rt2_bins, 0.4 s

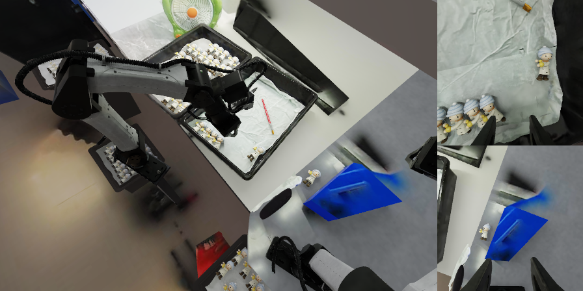R 272 -352 314, 46 1 -89, 0 -100 -1, 43. L 227 72 122, 21 -30 -93, -38 -90 21, 37. Camera -84 -76 715, 37 23 -90, 53 -85 0

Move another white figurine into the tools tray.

0 128 128 128 128 128 128 141 116 80 106 126 126 111 152
